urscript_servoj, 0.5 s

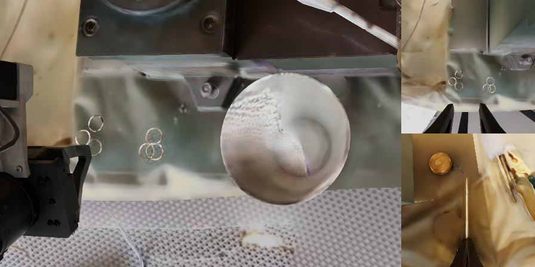R joints -41 84 27 -3 -18 -29, 259 -373 14, 56 -5 -82, -12 -99 -2, 1. L joints -12 52 28 -36 -6 -10, 228 207 86, 51 1 -86, 0 -100 -1, 33. Camera 151 -200 722, 14 39 -91, 6 -92 -39
servoj([-0.7070, 1.4703, 0.4692, -0.0512, -0.3207, -0.5030]) # right
rq_move(251) # right
servoj([-0.2088, 0.9077, 0.4969, -0.6232, -0.1036, -0.1765]) # left
rq_move(165) # left

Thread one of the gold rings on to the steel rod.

servoj([-0.7111, 1.4449, 0.4377, -0.0675, -0.3099, -0.5302]) # right
rq_move(255) # right
servoj([-0.0666, 1.0187, 0.3145, -0.0680, 0.1232, 0.0695]) # left
rq_move(166) # left
